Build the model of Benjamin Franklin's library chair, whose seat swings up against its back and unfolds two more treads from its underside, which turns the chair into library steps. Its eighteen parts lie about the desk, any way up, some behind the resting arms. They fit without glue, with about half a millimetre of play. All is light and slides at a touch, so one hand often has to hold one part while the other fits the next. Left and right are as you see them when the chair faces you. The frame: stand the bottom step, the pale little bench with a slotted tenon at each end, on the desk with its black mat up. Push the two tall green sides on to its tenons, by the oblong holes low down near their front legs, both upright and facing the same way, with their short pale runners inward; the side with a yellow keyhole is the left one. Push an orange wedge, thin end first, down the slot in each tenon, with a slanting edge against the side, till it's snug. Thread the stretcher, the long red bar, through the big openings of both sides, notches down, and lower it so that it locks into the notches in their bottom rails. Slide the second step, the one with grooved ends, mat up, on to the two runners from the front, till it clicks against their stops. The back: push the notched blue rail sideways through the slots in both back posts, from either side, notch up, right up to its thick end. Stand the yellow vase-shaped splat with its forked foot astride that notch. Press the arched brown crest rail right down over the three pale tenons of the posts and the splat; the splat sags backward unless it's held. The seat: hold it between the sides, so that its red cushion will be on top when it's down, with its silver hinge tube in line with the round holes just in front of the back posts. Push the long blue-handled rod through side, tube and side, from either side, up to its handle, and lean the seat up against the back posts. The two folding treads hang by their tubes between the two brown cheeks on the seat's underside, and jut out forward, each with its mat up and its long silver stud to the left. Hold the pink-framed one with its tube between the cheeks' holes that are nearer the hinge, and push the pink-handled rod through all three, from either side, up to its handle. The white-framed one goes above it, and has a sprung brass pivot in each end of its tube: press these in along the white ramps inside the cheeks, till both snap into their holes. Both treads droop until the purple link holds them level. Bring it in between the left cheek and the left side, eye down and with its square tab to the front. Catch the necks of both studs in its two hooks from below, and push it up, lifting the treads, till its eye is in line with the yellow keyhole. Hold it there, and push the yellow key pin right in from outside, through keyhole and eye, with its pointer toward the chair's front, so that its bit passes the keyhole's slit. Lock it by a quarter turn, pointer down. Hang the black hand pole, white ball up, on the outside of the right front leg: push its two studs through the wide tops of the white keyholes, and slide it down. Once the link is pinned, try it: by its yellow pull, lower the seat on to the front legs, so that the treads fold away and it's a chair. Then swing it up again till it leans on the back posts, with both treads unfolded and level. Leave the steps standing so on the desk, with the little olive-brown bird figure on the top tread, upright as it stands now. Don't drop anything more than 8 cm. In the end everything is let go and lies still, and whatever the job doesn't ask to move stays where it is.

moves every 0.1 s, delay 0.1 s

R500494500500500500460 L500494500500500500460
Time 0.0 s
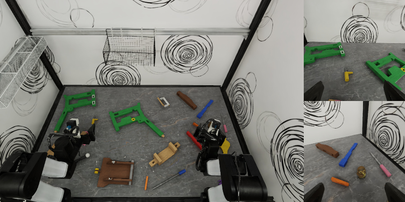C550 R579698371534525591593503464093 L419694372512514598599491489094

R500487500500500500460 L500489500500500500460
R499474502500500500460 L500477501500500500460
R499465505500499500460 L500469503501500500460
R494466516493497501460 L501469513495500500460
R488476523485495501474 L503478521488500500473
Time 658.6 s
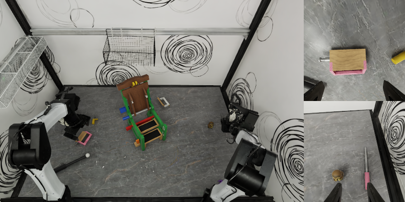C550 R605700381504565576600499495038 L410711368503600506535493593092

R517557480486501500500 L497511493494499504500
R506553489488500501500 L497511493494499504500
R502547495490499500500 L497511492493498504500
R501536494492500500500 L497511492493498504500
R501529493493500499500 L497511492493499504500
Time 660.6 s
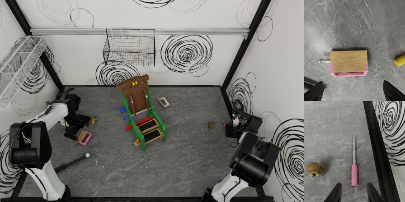C550 R611711379507570572600498493038 L410712368502600505535495594092

R499520490493500500500 L498507495496499503500
R499520490494500500500 L498507495496499503500
R499520491494500500500 L498507495496499503500
R498520491494500500500 L498507495496499503500
R498520491494500500500 L498507495496499503500
R498520491493500500500 L498506495496499502500
R498520490493500500500 L498504496497499502500
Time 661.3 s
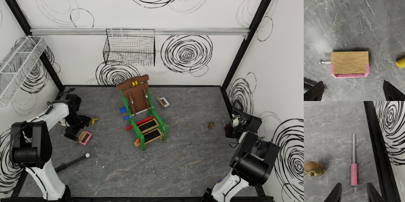C550 R612712379507570571600498493038 L410714368500600503535497594092

R498520490493500500500 L499501496
R499520490493500500500 L499500497
R499520490493500500500 L500500497
R499520490493501501500 L500500497
R498520491493501501500 L500500497
R498520491493501501500 L500500497
R499520490493501501500 L500500497
R500520490493501501500 L500500497
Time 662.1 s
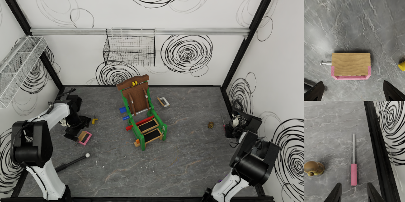C550 R612712379507570571600497493038 L410714367499600502534498594092

R499520490493501501500 L500500498
R498520491493500501500
R498520491493501501500
R499520491493501501500
R499520491493501501500
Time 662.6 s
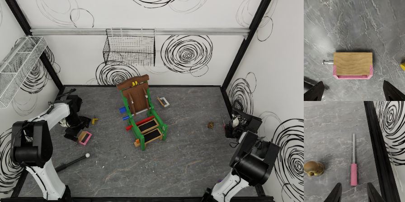C550 R612712379507570571600497493038 L410714367499600501534499594092

R499520490493501501500
R499520490493501501500
R499520490493501501500
R499520491493501501500
R498520491493501501500
R498518491494500501500
R498516491495500500500
R498515492495500500500
R497515492495500501500
R498515492495500501500
R498515492495500501500
R497515492495500501500
R497515492495500501500
R497515492495500501500
R497515492495500501500
R497515492495500501500
R497515492495500501500
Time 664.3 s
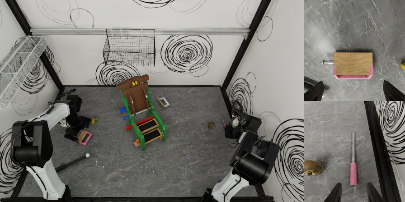C550 R612713378507571570600497493038 L410714367499600501534500594092

R498512493496500501500
R498507495
R499503497
R499503498
R499503498
R499506501
R499509503
R501512507
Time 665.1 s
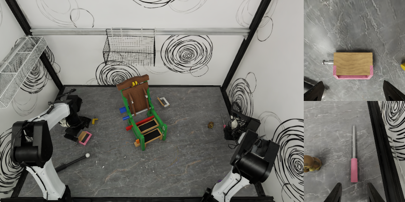C550 R611717377506574568600498493038 L410714367499600501534500594092

R503510510499500499500
R503505512
R504500515502500498500
R505497516504500497500
R505498516504501498500
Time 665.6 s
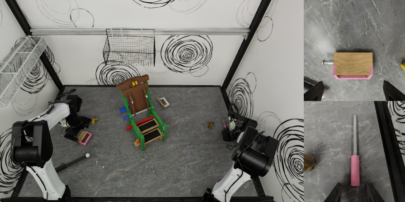C550 R611723377505576564600499493038 L410714367499600501534500594092

R504497514503501498500
R504497514503501498500
R504497513503501499500
R503497512503501499500
R503497509
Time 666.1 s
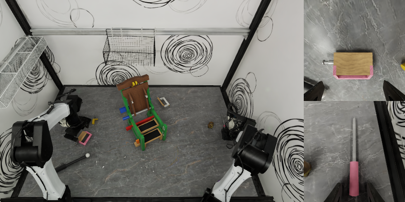C550 R612724380506575565600497494038 L410714367499600501534500594092

R502497507
R502497507
R501497506
R502497506
R502497506
R501497506
R501497506
R502497506
R502497506
R502497506
R501497506
R501497506
R501497506
R501497505
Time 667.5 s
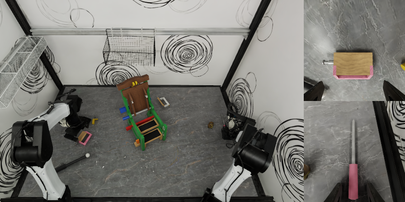C550 R612724381507575566600497493038 L410714367499600501534500594092

R502497505
R502497505
R501497505
R501497505
R501497505
R501497505
R501497505
R501497504
R502497503
R502498502
R502498502
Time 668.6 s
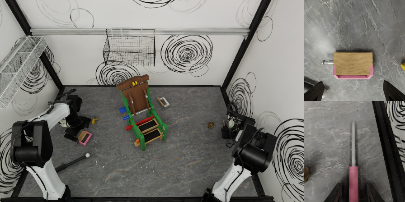C550 R612723382507575566600497493038 L410714367499600501534499594092

R501498501
R501498501
R501498501
R501498501
R501498501
R501498501
R501498501
R501498501
R501498501
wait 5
R500499500500500500462
R500499500500500500462
R500500500500500500483
R500500500500500500489
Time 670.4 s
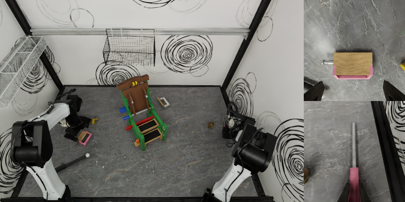C550 R612723382507574567600497493012 L410714367499600501534499594092

R500500500500500500489
R500500500500500500489
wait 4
R500488500
R500476500
R485461501502498499490
R469449501505497497490
R447444499509494496490
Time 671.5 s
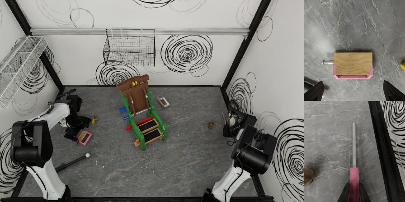C550 R611717383507573568600496493012 L410714367499600501534499594092

R432449493509493497490
R426458483510493499490
R428460479511494499490
R431462471513495500490
R433461469516495501490
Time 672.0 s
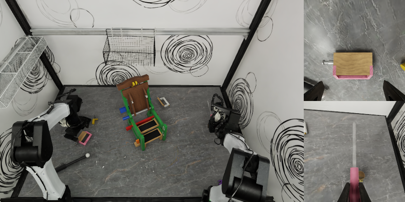C550 R582696381500561579599491506012 L410714367499600501534499594092

R436465463518494504490
R437468459519493506490
R437473459517492512490
R434476462515492516490
R430482474506492522490
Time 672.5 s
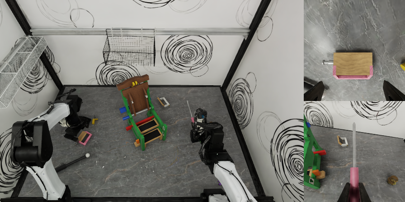C550 R551682365482540590597495522012 L410714367499600501534499594092

R426488484497493525490
R426490491490495526490
R425490493487496525490
R426484489487498525490
R426483483487498524490
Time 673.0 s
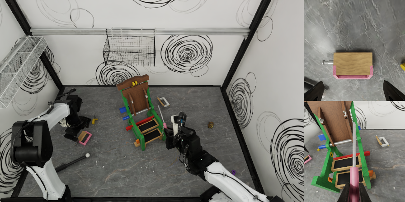C550 R516680356455540580589522539012 L410714367499600501534499594092

R427486477488498521490
R428492474487498517490
R431507476491496506490
R432517480495494498490
R438534487501491487490
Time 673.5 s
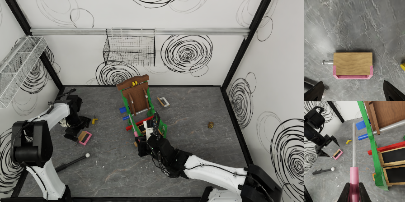C550 R483680343439546565579543544012 L410714367499600501534499594092

R442544490505489480490
R457551505506492475490
R469554517506495471490
R490550530504501471490
R506548535502505470490
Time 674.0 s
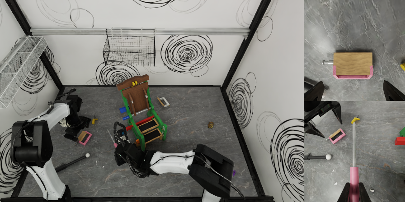C550 R461701341445562556581523554012 L410714367499600501534499594092

R518542532501506474490
R522539530500507477490
R521534518500504483490
R516528509501502488490
R513518505502501492490
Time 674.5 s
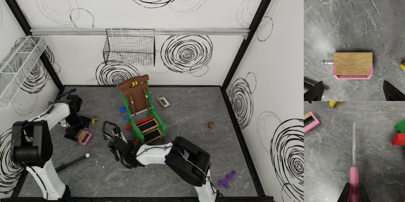C550 R462716350464574558587504549012 L410714367499600501534499594092

R511510504502501494490
R510507504502501495490
R510507504502501496490
R510507504502501496490
R510507504502501496490
R510507504502501495490
R510507504502501495490
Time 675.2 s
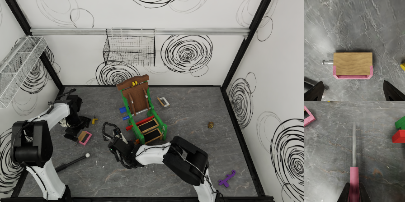C550 R462718351466574558587502549012 L410714367499600501534499594092

R509507503501501496490
R509507503501501496490
R509507502501501496490
R509507502501501496490
R509508502501501496490
R508508502500500496490
R508508502500500496490
R508507502500500496490
R508507502500501497490
R508507502500501497490
R508507502500501497490
R508507502500501497490
R508507502500501497490
R508507502500501497490
R507507502500501497490
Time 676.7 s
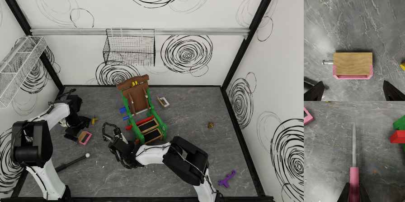C550 R463718351467574559587500549012 L410714367499600501534499594092

R505505501
R503502501
R502501500
R502501500
R502501500
R502501500
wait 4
R501502500
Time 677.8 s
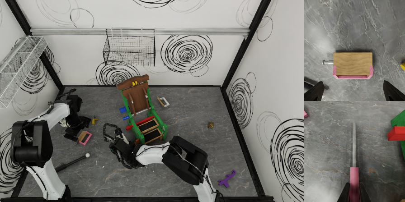C550 R465720351469575559588498548012 L410714367499600501534499594092

R501504500
R502506501
R502507502
R500507502
R499506502
R497504501
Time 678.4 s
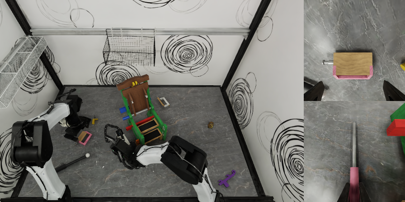C550 R466722352471575559588497548012 L410714367499600501534499594092

R497503501
R496501501
R497500501
R498500500
R498500500
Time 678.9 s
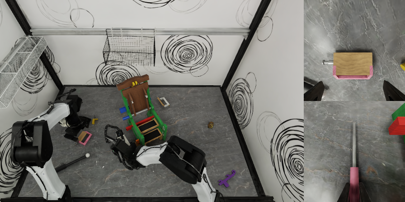C550 R466723352470575559588497548012 L410714367499600501534499594092

R498500500
R498500500
R498500500
hold
hold
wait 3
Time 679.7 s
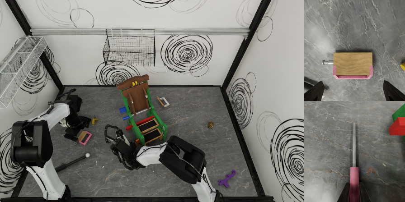C550 R466724352470575559588497548012 L410714367499600501534499594092

R499500500500500500516
R499500500500500500516
R499500500500500500513
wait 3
R501494496
R503489492
R506484488
R509478484
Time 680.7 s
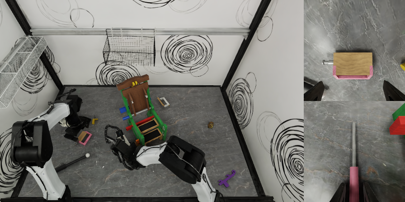C550 R466724352470575559588497548027 L410714367499600501534499594092

R509476485
R506475486
R504481491
R504488493
R503491495
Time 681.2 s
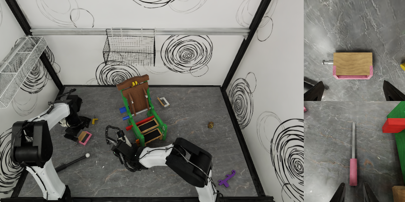C550 R468719349470575559587497549027 L410714367499600501534499594092

R503491495
R502490495
R502490495
R502490495
R502490495
R501490495
R501489495
R501489496
R501489496
R501489496
R501489496
R501489496
R501490496
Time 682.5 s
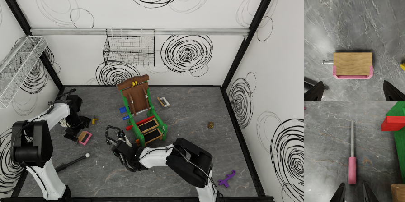C550 R469719348470575559588497548027 L410714367499600501534499594092

R500493497
R501498499
R501501499
hold
L500504500
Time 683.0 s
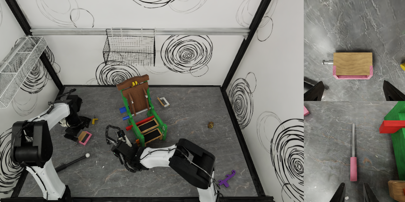C550 R469717347470574560588497548027 L410714367499600501534499594092

L500508500
L500514499
L500518497
L500519495
L500518496
L499515497
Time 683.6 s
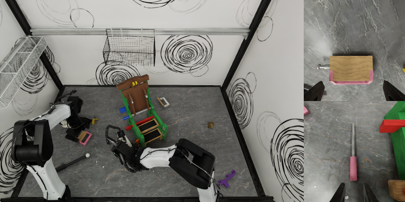C550 R469717347470574560588497548027 L410717367499600502534498594092

L499515497
L500514496
L500514495
L500513495
L500511495
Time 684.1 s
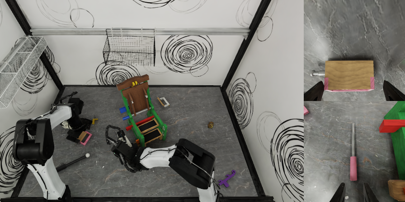C550 R469717347470574560588497548027 L410721368499600503534498594092

L500509495
L500508494
L500507494
L500507494
L499507494
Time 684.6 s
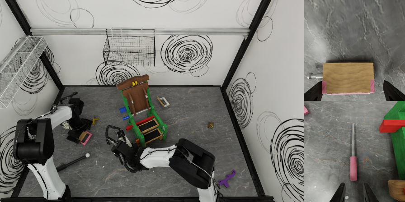C550 R469717347470574560588497548027 L410722368499600503534497594092

L499507493
L500507493
L500507493
L500507493
L500506494
L500506494
L500506494
L500506493
L500506494
L500506494
L500505495
L500505495
L500505495
L500505495
L500505495
L500505495
L500504496
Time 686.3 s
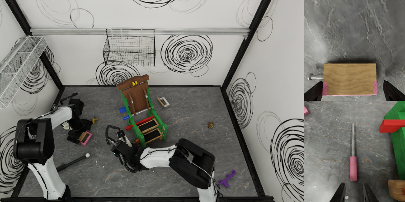C550 R469717347470574560588497548027 L410722367499600502534498594092

L500502498
hold
hold
hold
L499500500500501500460
L500500500500501500460
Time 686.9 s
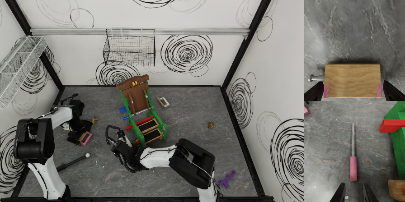C550 R469717347470574560588497548027 L410723367499600501534499594083

L500500500500501499460
L500500500500501499460
L500500500500501500460
L501500500500501500460
hold
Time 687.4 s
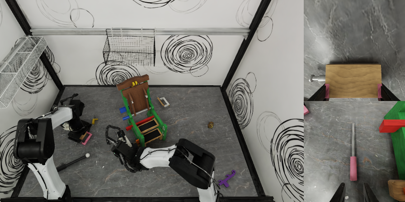C550 R469717347470575560588497548027 L410723367499600501534499594070

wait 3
R504495492501496497500 L500489500
R508490483501493494500 L500478500
R517482469503487490500 L505464490504508499490
R523474460505483486500 L510451483509515498490
R532473459505480483500 L518446468516526498490
R538476461505478481500 L525450457520534498490
R549483478501480481500 L534466459520541499490
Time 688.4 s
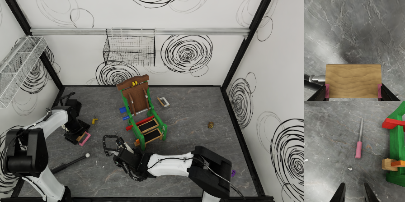C550 R475708334467575557578487562027 L412712359500600508548493587070

R557488491497482482500 L538477471521544499490
R557490505491486487500 L547486488521545499490
R557492515486489491500 L553489498521546499490
R554492514484490496500 L558488503522546498490
R550492508483489500500 L560486504523545497490
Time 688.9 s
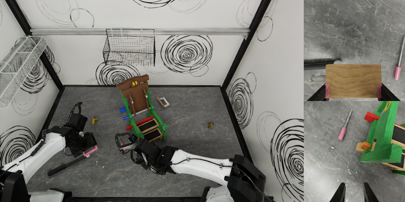C550 R496698336470581551568480571027 L429707345510596525587480546070

R547486501484488506500 L561484499523545496490
R545482497485488510500 L562482496524545495490
R549475494489488515500 L562481490524544494490
R551471491491488518500 L562480486525544492490
R555470493496490518500 L561478481525544491490
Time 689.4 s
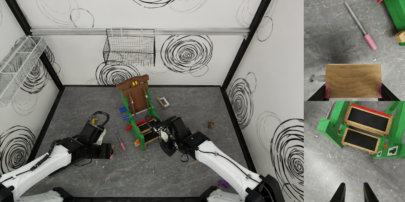C550 R520690344464584540569496572027 L451707338528590532596476485070

R555471496499491517500 L560476477525544490490
R555473500503493514500 L559475474526544489490
R556473503506494513500 L559474471526543487490
R552475501509495511500 L565476478527542486490
R548476499510496510500 L573477486529541484490
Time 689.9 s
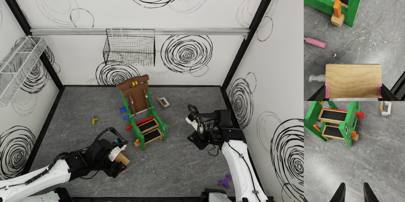C550 R551681348457578546576504565027 L471705324551581529570481431070

R539476495512497509500 L577481497529536483490
R534475494514498509500 L578484503529533482490
R525477494513498508500 L572482506527527480490
R521479495513498507500 L567479506526524479490
R512481496511497507500 L559474504523520479490
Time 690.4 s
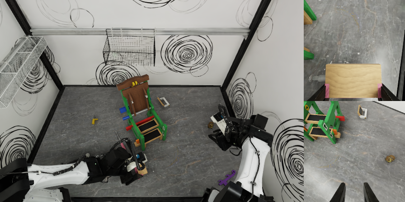C550 R572675347459571558581499559027 L493710320567571522533498406070

R508483497510497507500 L552474502520518480490
R490490499505496511500 L543472502517514482490
R476496501501495515500 L537471502514512483490
R459504500494495522500 L529469502511508485490
R446512497488495527500 L524469503508506486490
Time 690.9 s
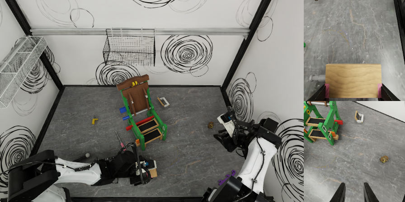C550 R574673346456566560580499559027 L504712320576562520517511402070

R435518491480496532507 L520471503506504488490
R430519486475497534507 L518473503504504489490
R428519478470498534500 L516475502504503490490
R429518472466499533500 L516475502503503490490
R434516465463499529500 L516475502503503490490
